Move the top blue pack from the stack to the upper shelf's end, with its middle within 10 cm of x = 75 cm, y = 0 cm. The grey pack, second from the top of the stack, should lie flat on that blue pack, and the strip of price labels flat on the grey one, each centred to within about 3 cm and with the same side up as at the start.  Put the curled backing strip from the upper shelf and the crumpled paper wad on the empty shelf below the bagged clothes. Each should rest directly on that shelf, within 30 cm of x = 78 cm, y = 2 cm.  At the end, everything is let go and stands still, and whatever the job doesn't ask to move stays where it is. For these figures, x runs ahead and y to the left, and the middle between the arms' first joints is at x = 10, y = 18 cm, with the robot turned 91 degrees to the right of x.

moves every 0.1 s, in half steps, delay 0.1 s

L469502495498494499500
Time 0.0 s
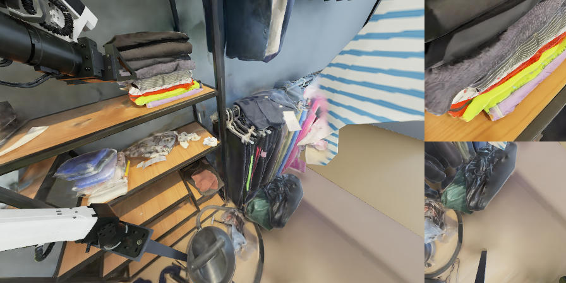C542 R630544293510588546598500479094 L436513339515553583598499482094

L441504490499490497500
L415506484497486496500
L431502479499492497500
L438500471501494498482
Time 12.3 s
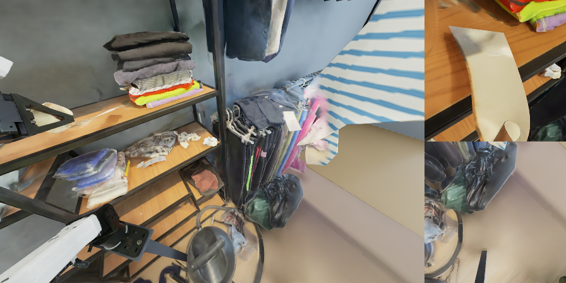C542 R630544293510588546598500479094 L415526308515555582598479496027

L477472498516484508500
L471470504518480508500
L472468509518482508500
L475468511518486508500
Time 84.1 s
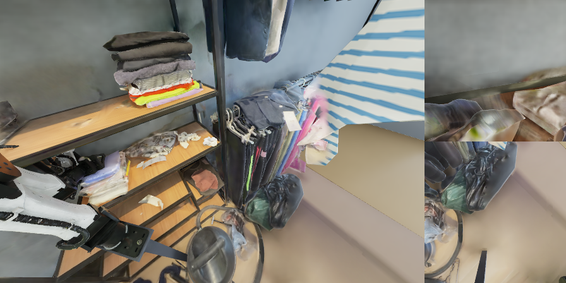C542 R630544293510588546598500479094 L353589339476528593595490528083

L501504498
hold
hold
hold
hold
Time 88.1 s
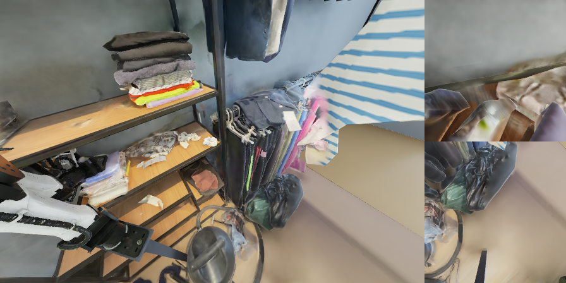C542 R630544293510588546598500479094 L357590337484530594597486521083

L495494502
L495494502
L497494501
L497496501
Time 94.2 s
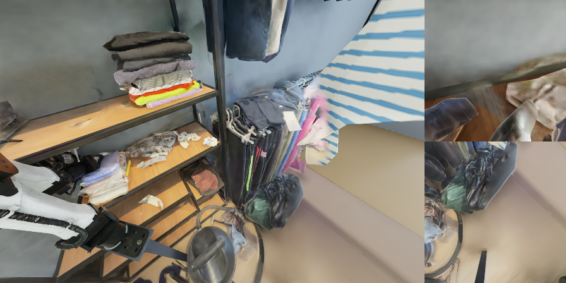C542 R630544293510588546598500479094 L353591342484537592597488522039

L488504492496490503508
L491504491497492501500
L491504491497492501500
L491504491497494501500
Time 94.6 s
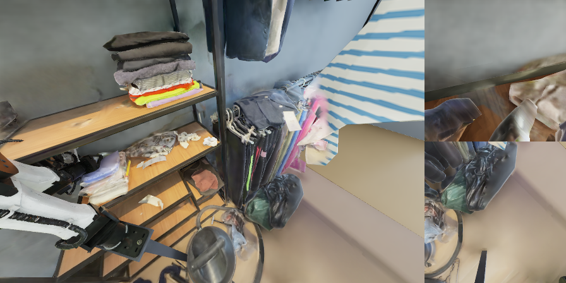C542 R630544293510588546598500479094 L353591342482537591597489523037

L491504491497494501500
L493504492497494501500
L493504492498494499500
L494504493498494499500
L495504496
L497504496
hold
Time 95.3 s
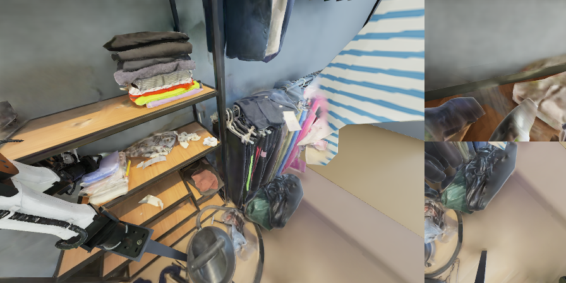C542 R630544293510588546598500479094 L352591341480537591596489525037

hold
hold
L501500498498500499507
L501498498
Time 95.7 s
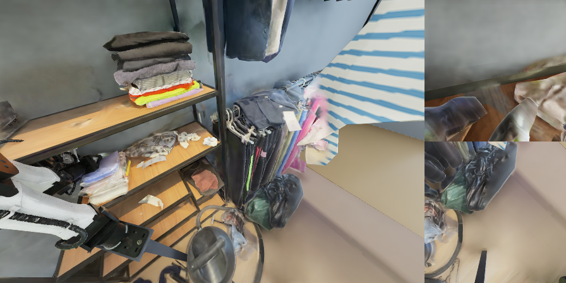C542 R630544293510588546598500479094 L352592341480537591596490526037

hold
L502496501
L502496501
L500496500500502500500
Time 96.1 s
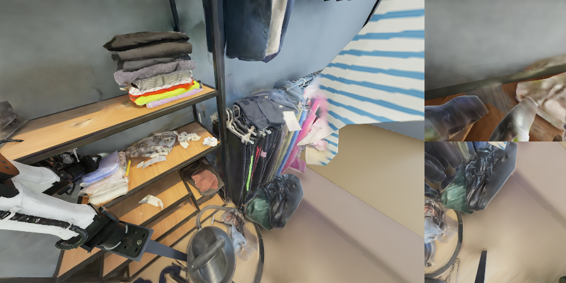C542 R630544293510588546598500479094 L352592341479538590596490527036

L500496500
L499496502502500501500
L497494501
L497494501
L496494500
L496494500501500503500
L496494500
L496494500
L496494500
L496494500
L496494500
L497494501
L497494501
L497494501
L497494501
L499494502
L499494502
L499494502
L499494502
L499496502
L499496502
L499496502501500503507
L497496501
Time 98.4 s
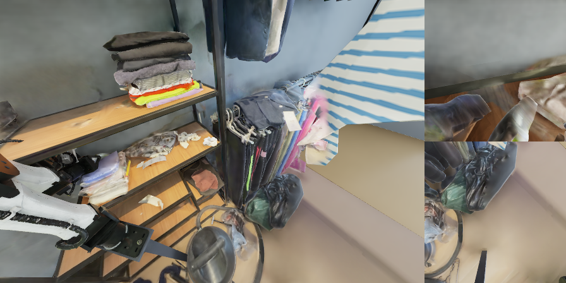C542 R630544293510588546598500479094 L351592341478538590596490528036

L499496502
L499496502
L499496502
L499496502
L499496502
L499496502
L499496502
L499496502
L499494502504500502505
L499490502505502503500
L501490503505504503500
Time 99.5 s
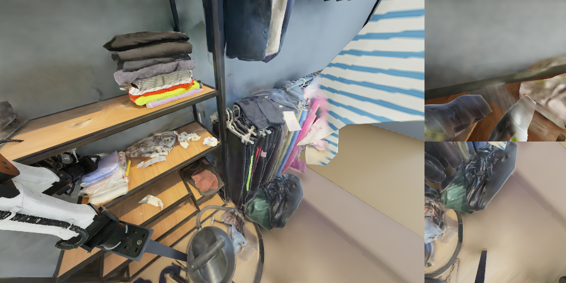C542 R630544293510588546598500479094 L351591340477538590596491528033

L505490504507506503505
L507490508507510503500
L511490510507512503500
L513490510507514503505
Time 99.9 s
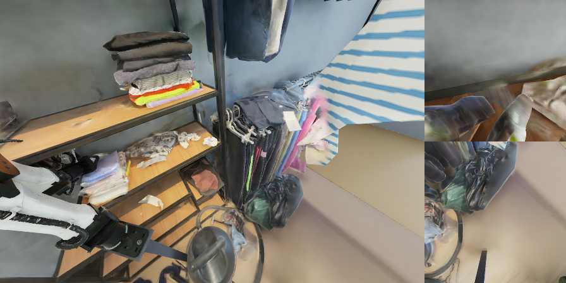C542 R630544293510588546598500479094 L350591340477537590595491528030

L516490512507516503500
L517490515507518503500
L517488515507520503505
L516490514507518503500
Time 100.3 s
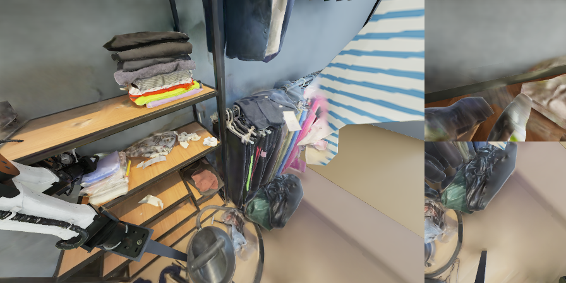C542 R630544293510588546598500479094 L351591340478537590596493527028

L514490513508516502500
L512490512506514501505
L512490512507512499500
L510490511507512499500
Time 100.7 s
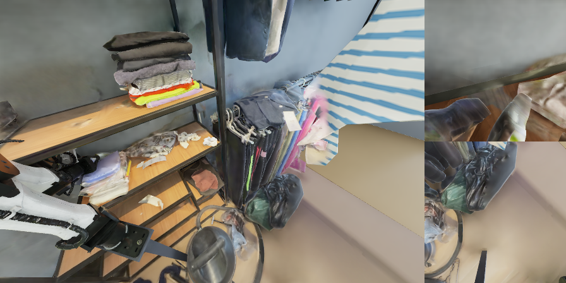C542 R630544293510588546598500479094 L352591341480536591597494524027

L508490511507510499500
L507490510504508500500
L504492506
L500492504
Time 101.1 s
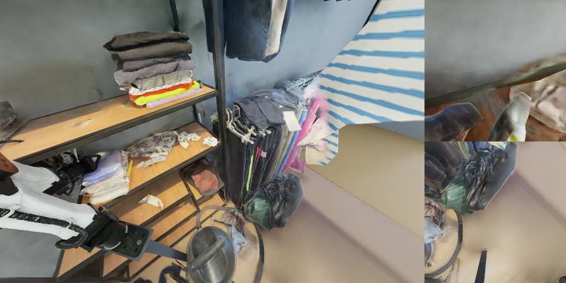C542 R630544293510588546598500479094 L353590342484535592598493520027

L499494502
L497496501
L497498501502498501505
hold
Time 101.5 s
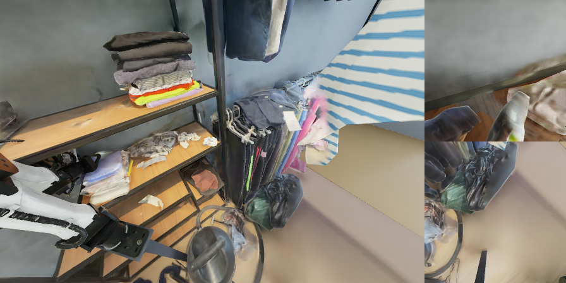C542 R630544293510588546598500479094 L353590342485534593598493519026

hold
hold
hold
hold
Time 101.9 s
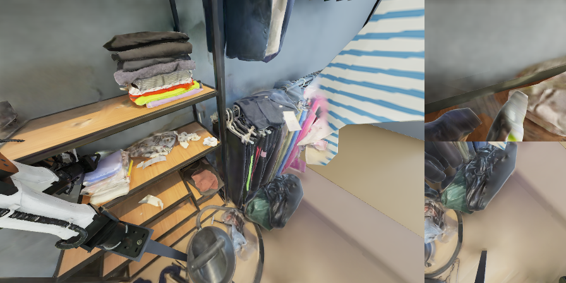C542 R630544293510588546598500479094 L353589342485533593598493519025

L501502498498498499505
hold
L499504497
L497498501504498502500
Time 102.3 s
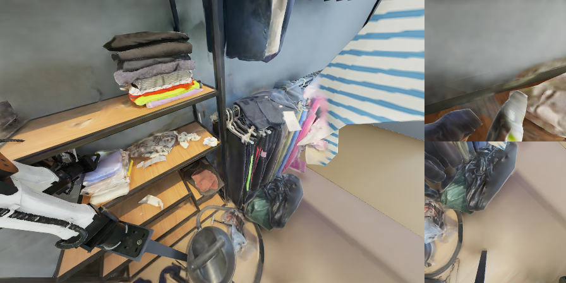C542 R630544293510588546598500479094 L353589342484533593598493519024

L496494505507498503500
L497490507511498505500
L497490507513498506500
L498490508514498509505
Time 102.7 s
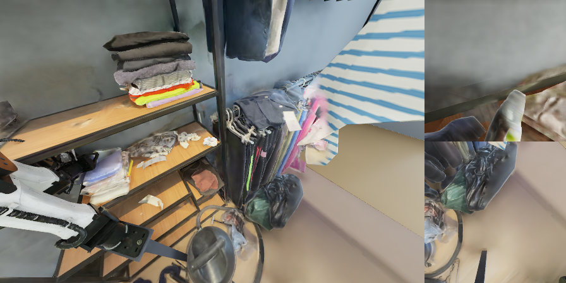C542 R630544293510588546598500479094 L351587343483529594598494520023

L500490509514500509500
L507490512511500510500
L511490514508502511500
L517490515507502512500
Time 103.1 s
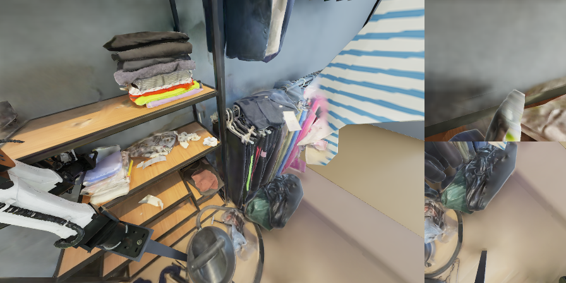C542 R630544293510588546598500479094 L351586345482523596598496519023

L514496513506500511500
L512500512504498511500
L510500511504498511500
L509498509503498512500
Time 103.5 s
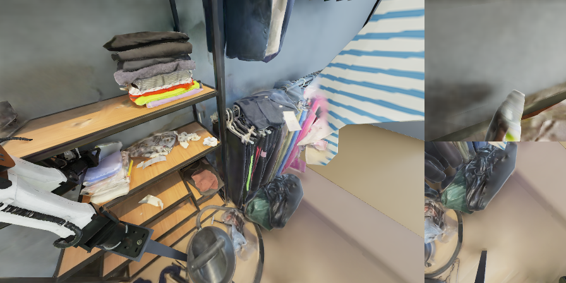C542 R630544293510588546598500479094 L354584348484518597599500516022

L510500507503498512500
L512500508502498514500
L512502508502498514500
L509504504501496512500
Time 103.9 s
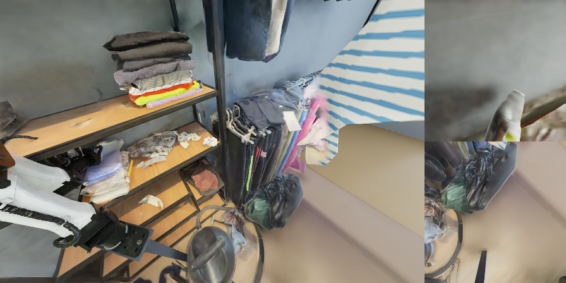C542 R630544293510588546598500479094 L356582350485516598599504514022

L507504503500496513500
L509504504500496513500
L507504503500496513500
L504506500499496511500
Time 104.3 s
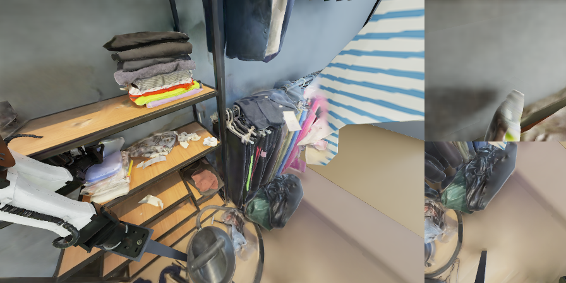C542 R630544293510588546598500479094 L358581351486513598599507513022

L500508496498496508500
L498508495498494508500
L498510495497494507500
L498510495497496507500
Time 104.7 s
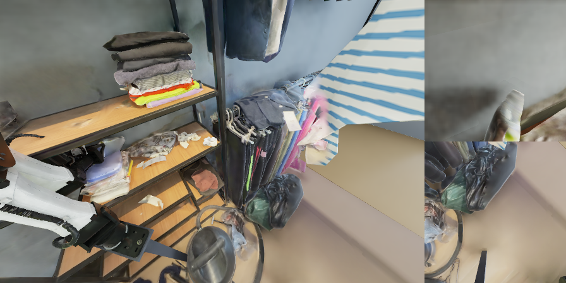C542 R630544293510588546598500479094 L358581352486512598599509513022

L499508497497496505500
L498504499
hold
hold
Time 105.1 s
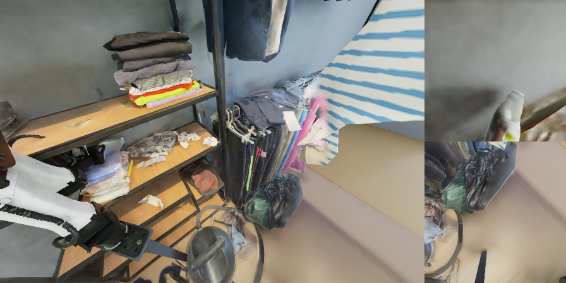C542 R630544293510588546598500479094 L358582351484513598598512515022

hold
hold
hold
L512498508499506506504
L523494513500510513500
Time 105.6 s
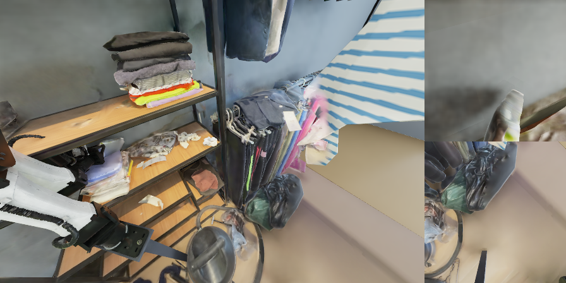C542 R630544293510588546598500479094 L358582351484513598598512515022

L529492518500514520500
L530488521500514524500
L530488521501514527500
L530484521501514527500
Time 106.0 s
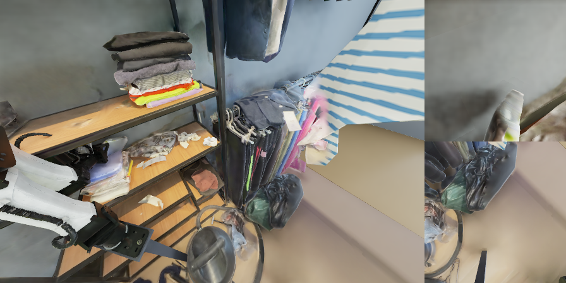C542 R630544293510588546598500479094 L363582354489513599598521508022

L524480515505512527500
L519478511507510528500
L518474508511510529500
L521476507511510527500
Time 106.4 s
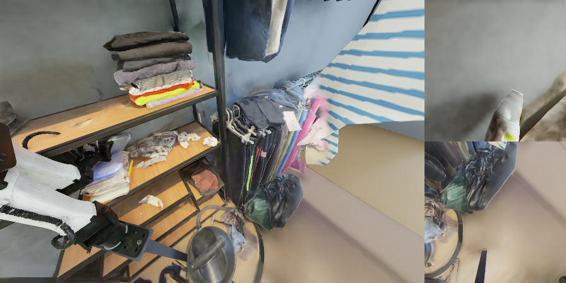C542 R630544293510588546598500479094 L367580356494510599595532502022

L522480504510510527500
L522482504511510525500
L522478499512504526500
L523476498514500526500
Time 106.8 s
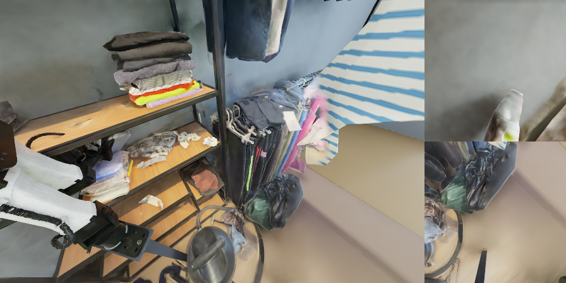C542 R630544293510588546598500479094 L370578357496505600590544501021

L522472495517494525500
L516468494519490526500
L516464499518488528500
L518464504517488530500
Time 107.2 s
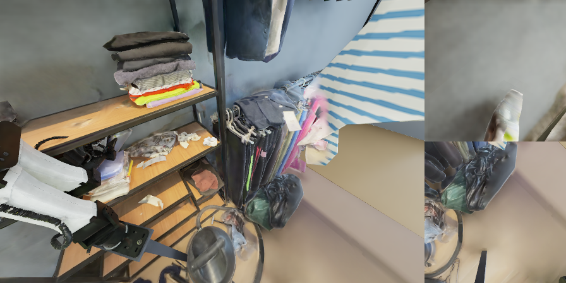C542 R630544293510588546598500479094 L375575357496499600584554504021

L520470509513492528500
L519474511511496527500
L516484512507496528500
L516494512503494528500
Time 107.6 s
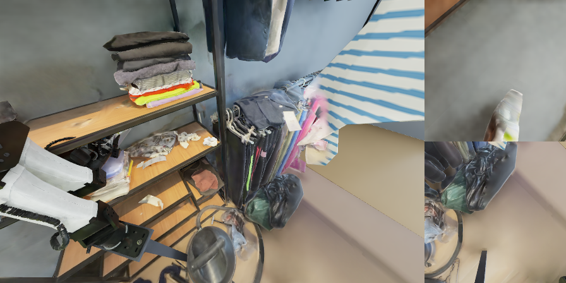C542 R630544293510588546598500479094 L380572358496493600576565507021

L518498513500494529500
L516500512498492528500
L518502508498492523500
L520502505498490519500
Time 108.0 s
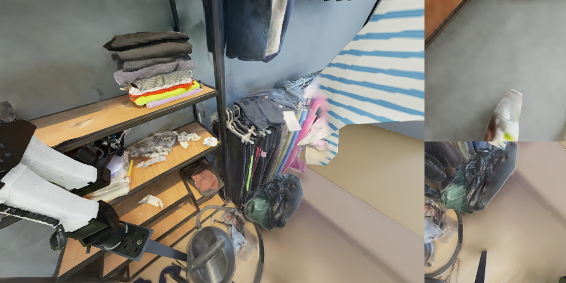C542 R630544293510588546598500479094 L385572361498492600567574507021

L509502500499490511500
L506498501500490509500
L503494499500490509500
L509492500501492507500
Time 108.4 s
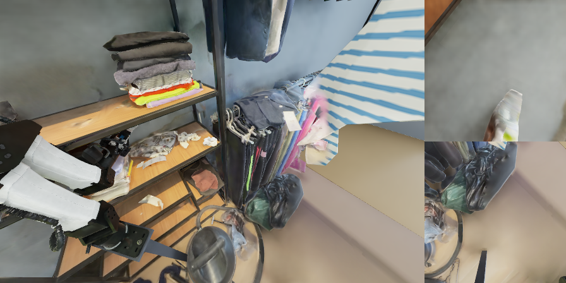C542 R630544293510588546598500479094 L389574362496494600562578507021

L505492498502494505500
L503490499502494505500
L504488500504494506500
L509488500503494508500
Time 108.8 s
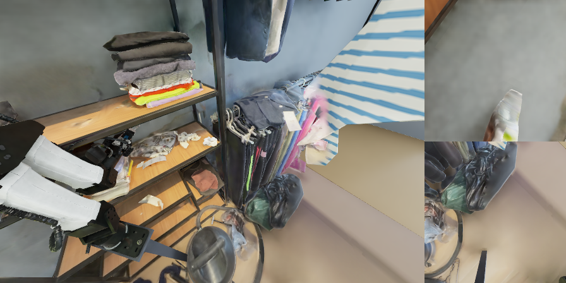C542 R630544293510588546598500479094 L391574362495494600560580507021

L510488498504494506504
L504486497505494504500
L497484496505494504500
L493482497505494503500
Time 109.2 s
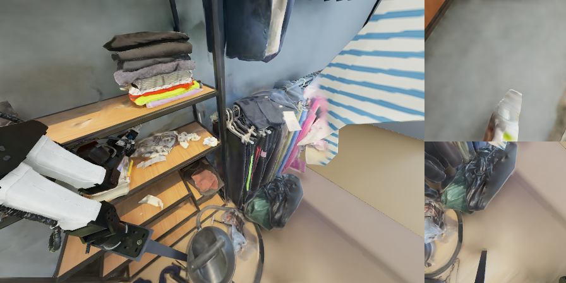C542 R630544293510588546598500479094 L393575362495495600557582507021

L495482497505496503500
L496482498
L497482496
L499484497
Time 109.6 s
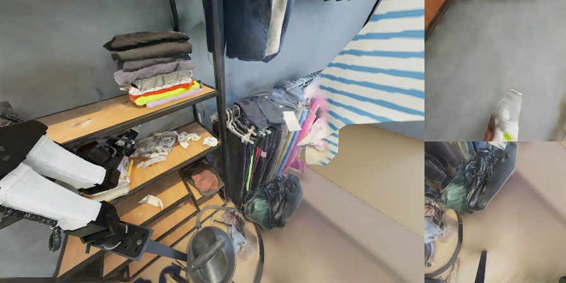C542 R630544293510588546598500479094 L393575362493495600556582508021

L498488499
L498496499
hold
hold
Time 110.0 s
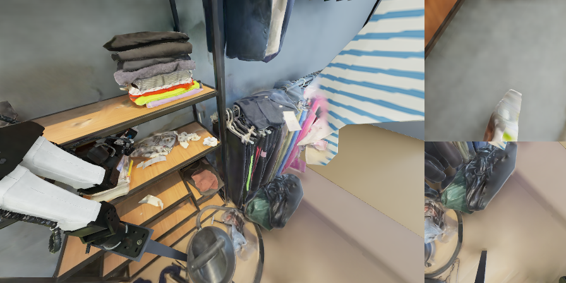C542 R630544293510588546598500479094 L392573362493492599556582510021

L525510503497508496500
L548518505494516493500
L571520504493522492500
L578522503492524489500
L578518499493522488500
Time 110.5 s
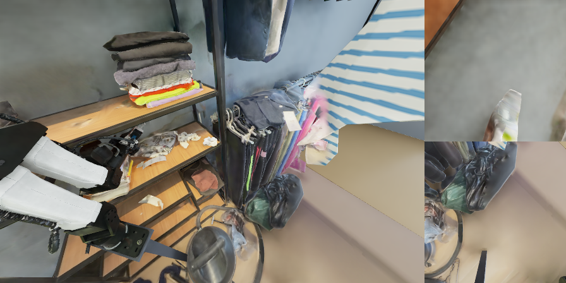C542 R630544293510588546598500479094 L401574362501493600557582505021

L577516496493520486500
L576512493494518484500
L574508493495516482500
L571502489495516482500
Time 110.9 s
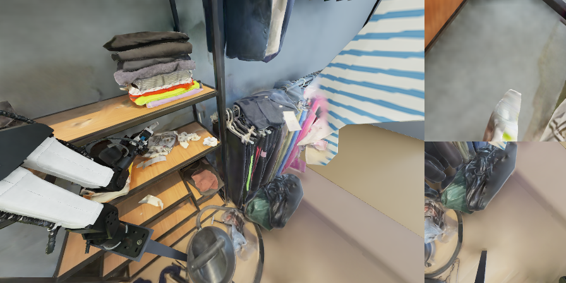C542 R630544293510588546598500479094 L415575362514495599560580495021

L569498488496514480500
L566498487495514478500
L564504486491514476500
L559506483488514474500
